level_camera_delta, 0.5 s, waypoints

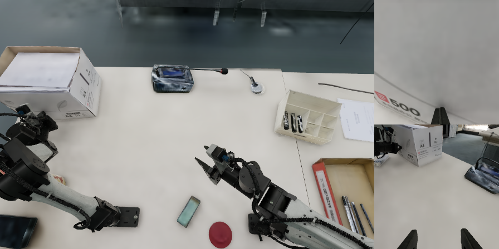R 51 614 149, -74 27 61, 63 0 77, 46. L -628 748 361, -35 29 89, 93 0 37, 0. Camera 835, 0 92 38, 100 0 0

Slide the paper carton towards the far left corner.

R500500500500500500499 L545490473500504499500
